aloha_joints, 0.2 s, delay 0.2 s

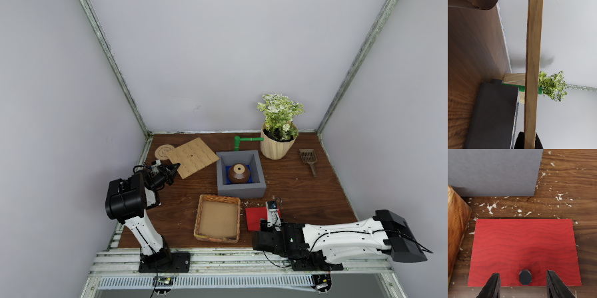R joints 84 69 37 -49 44 78, 134 -119 101, 70 3 -71, 5 -100 1, 46. L joints 21 109 31 72 62 -90, 398 293 136, 74 -67 -5, 9 2 100, 6. Camera -121 62 873, 65 0 -76, -1 -100 -1
[0.361, 1.895, 0.539, 1.256, 1.081, -1.566, 0.07, 1.471, 1.210, 0.654, -0.862, 0.774, 1.356, 0.48]

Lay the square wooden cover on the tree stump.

[0.469, 1.863, 0.567, 1.244, 0.662, -1.566, 0.00, 1.471, 1.208, 0.654, -0.862, 0.774, 1.356, 0.49]
